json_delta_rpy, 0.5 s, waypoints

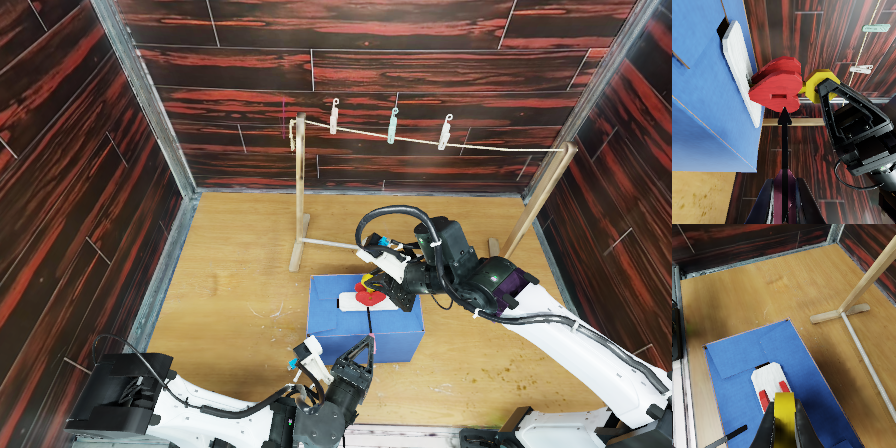R 248 -6 283, 29 72 -62, 93 -37 0, 13. L 137 0 237, 89 -45 -3, 2 -2 100, 17. Camera -101 53 893, 63 2 -78, 3 -100 0

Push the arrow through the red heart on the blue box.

{"right": {"position": {"x": 6.3, "y": -3.1, "z": 1.7}, "rotation": {"roll": 0.3, "pitch": -0.4, "yaw": -24.0}, "grip": 0.00}, "left": {"position": {"x": 0.4, "y": 1.3, "z": -6.1}, "rotation": {"roll": 1.0, "pitch": -0.4, "yaw": -0.9}, "grip": 0.03}}
